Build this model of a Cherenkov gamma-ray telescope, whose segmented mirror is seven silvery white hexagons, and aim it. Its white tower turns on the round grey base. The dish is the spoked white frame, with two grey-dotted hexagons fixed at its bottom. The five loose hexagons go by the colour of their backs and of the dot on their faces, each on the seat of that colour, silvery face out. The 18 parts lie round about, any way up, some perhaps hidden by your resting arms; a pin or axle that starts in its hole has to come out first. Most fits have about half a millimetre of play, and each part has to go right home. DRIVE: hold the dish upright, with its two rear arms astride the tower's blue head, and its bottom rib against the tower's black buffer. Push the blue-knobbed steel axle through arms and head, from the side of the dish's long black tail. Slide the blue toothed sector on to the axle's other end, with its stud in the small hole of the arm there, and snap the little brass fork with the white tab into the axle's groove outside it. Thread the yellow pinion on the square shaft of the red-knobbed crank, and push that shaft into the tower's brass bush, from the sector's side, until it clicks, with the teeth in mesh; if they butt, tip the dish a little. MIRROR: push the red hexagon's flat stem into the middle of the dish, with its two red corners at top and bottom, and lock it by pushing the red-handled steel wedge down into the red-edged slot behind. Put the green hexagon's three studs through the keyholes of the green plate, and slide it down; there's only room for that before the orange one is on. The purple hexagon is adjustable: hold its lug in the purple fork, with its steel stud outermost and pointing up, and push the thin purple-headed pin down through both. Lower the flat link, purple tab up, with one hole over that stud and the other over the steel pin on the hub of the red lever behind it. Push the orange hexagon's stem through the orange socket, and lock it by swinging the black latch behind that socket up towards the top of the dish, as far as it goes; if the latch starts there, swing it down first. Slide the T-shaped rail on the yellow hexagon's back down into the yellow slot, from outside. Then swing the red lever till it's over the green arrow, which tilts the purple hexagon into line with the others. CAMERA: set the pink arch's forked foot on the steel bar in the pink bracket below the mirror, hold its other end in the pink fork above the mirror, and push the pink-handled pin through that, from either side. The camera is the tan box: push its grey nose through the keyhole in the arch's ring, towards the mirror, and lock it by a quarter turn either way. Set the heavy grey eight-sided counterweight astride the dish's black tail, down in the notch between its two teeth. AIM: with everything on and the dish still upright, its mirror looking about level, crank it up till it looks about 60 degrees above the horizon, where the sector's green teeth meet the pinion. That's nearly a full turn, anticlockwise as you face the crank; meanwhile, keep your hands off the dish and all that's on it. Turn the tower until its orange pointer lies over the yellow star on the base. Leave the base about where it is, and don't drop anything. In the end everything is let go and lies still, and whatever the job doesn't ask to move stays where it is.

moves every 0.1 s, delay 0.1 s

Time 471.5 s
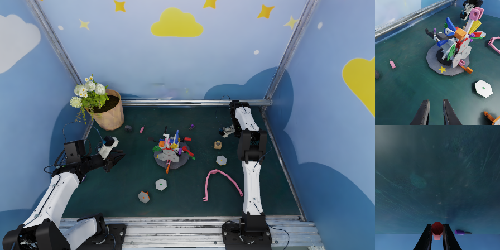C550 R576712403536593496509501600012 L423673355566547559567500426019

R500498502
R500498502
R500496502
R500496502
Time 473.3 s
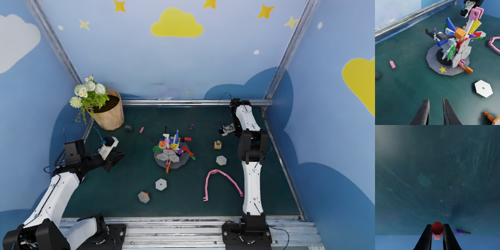C550 R570705402523597498509500600012 L423673355566547559567500426019

R436443486510495542490
R430447484511496542490
R426454485512497541490
R423460489513498539490
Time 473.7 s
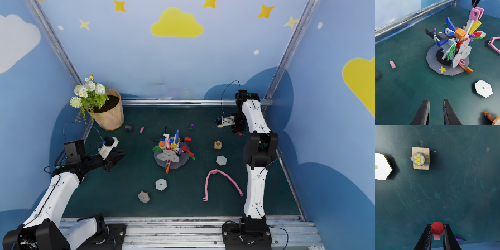C550 R554686396486598511508490599012 L423673355566547559567500426019

R420461491513500538490
R417459493512500537490
R418457494511501537490
R419458493508501536490
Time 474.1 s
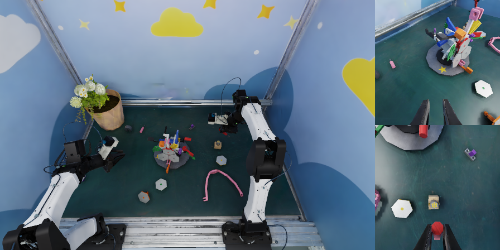C550 R531674389456588521512483598012 L423673355566547559567500426019

R419460492506500535490
R418461491504499534490
R418461490502499534490
R419463490499498533490
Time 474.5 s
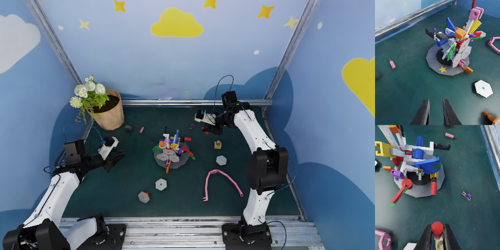C550 R511665384436573524517483597012 L423673355566547559567500426019

R419464489498497532490
R425470490497496529490
R431476489496495526490
R445484492496495521490
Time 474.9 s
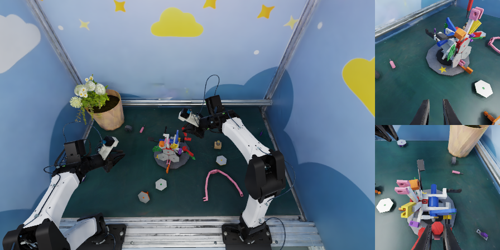C550 R488659378419555520518491598012 L423673355566547559567500426019

R455490494497495517490
R469497498498496513490
R477504501499497510490
R486512503499498506490
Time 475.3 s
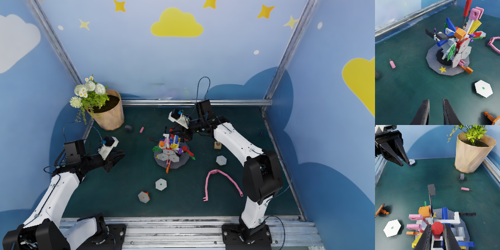C550 R475657375412544515516498599012 L423673355566547559567500426019

R490518503499498504490
R492515504499497503490
R492511504500497503490
R492507504500497503490
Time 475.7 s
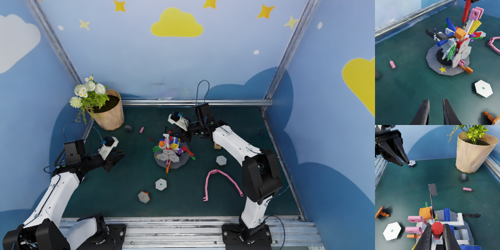C550 R475660375411544515516499599012 L423673355566547559567500426019

R492507504500497503490
R492508503500497503490
R493508503500497502490
R494508502
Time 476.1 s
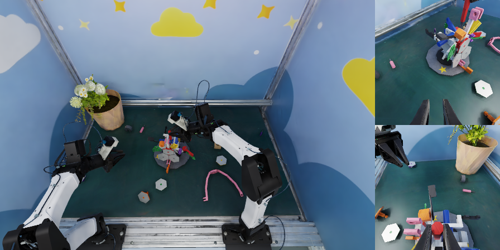C550 R474661376410542514515499599012 L423673355566547559567500426019

R496504501
R498500500
R499498500
hold
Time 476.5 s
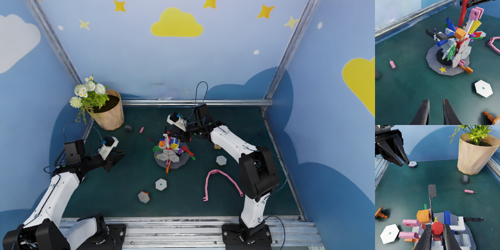C550 R473662376410541513514499599012 L423673355566547559567500426019

hold
hold
R499501500500500502490
R498502500501500503490
R499505500
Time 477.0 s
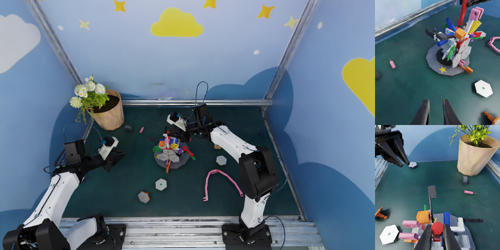C550 R472662376409540513513499599012 L423673355566547559567500426019

R499506499
R500503500
hold
hold
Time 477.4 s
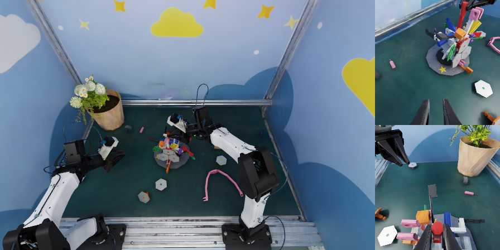C550 R472664376409539513513498599012 L423673355566547559567500426019

hold
hold
hold
hold
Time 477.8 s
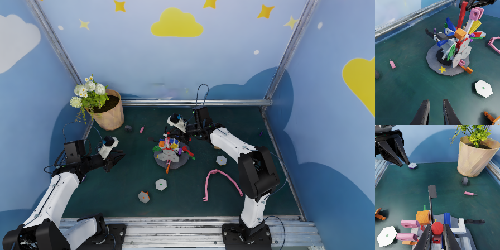C550 R472664376409539513513498599012 L423673355566547559567500426019

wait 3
R500501500
R500502501
R500504501
R500504501
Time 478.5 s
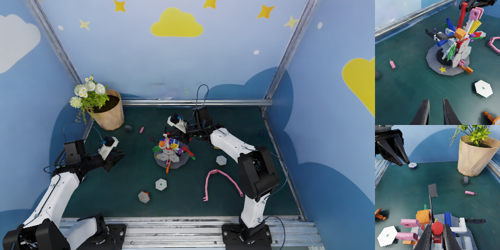C550 R472664375409539513514499599012 L423673355566547559567500426019

R500506501
R500506501
R500507501
R500508501
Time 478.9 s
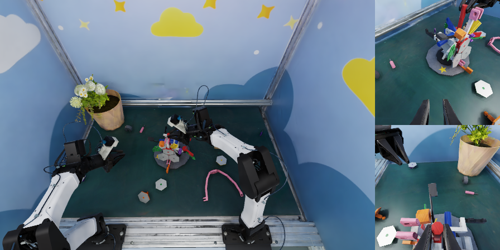C550 R472665375409538513514498599012 L423673355566547559567500426019

R500507501
R500505502
R500503502
R500503502
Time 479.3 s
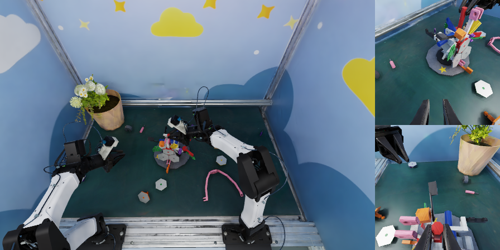C550 R472666375409538513514498599012 L423673355566547559567500426019

R500503501
R500503501
R500503501
R500502501
hold
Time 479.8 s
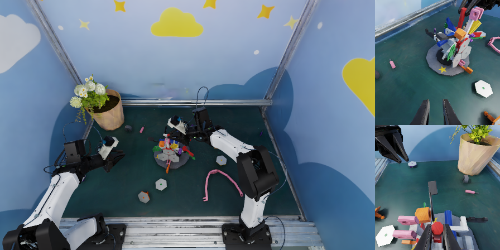C550 R472667375409539513514499599012 L423673355566547559567500426019

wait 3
R499504501
R499508501501501501490
R499512501
R500513501
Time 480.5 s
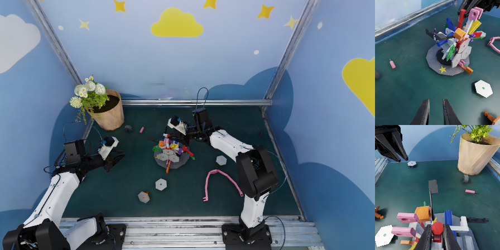C550 R472668375409538513514499599012 L423673355566547559567500426019

R499509503
R499507502
R499507501500500500490
R500508501
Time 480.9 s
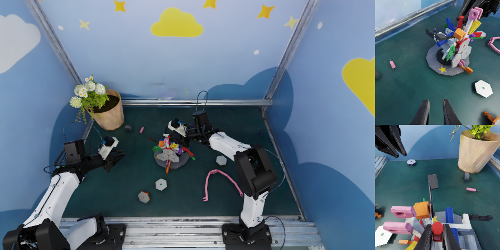C550 R472672376408538513514499599012 L423673355566547559567500426019

R500509500
R500507500
R500505500
R500505500
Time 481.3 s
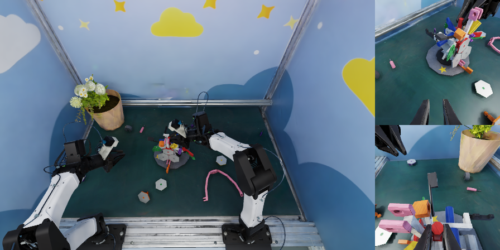C550 R472673376408537513513499599012 L423673355566547559567500426019

R500505500
R500505500
R500505500
R500505500
R500505500
R500505500
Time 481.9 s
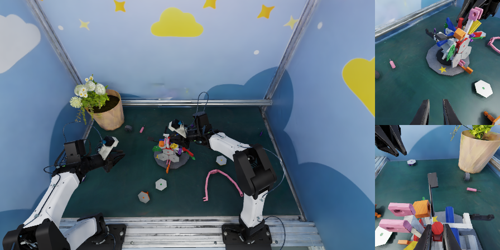C550 R472673376408537513513499599012 L423673355566547559567500426019

R500505500
R500505501
R500505500
R500505501
R500503500 L491504493497499505540
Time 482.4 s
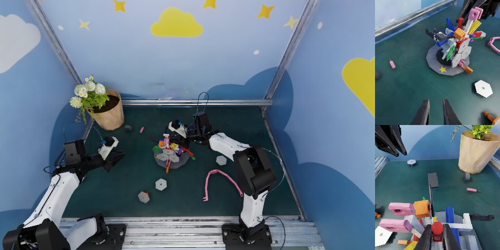C550 R472673375408537513513498599012 L423673355566547559567500426019

R500500500499500500490 L482508485494499510540
R500500499499500500514 L464514483490497522540
R500500500499500500508 L451516484489497533521
R500500500499500500506 L441522485485499542511
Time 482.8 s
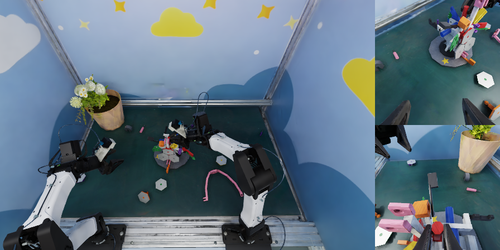C550 R472673376408537514514498599017 L416675353558556559569504428072

R500498497 L435531483479500546500
R504494494 L434534481475503546500
R507491493499497502500 L433532480473506546500
R515488491499497501500 L434529481471509544500
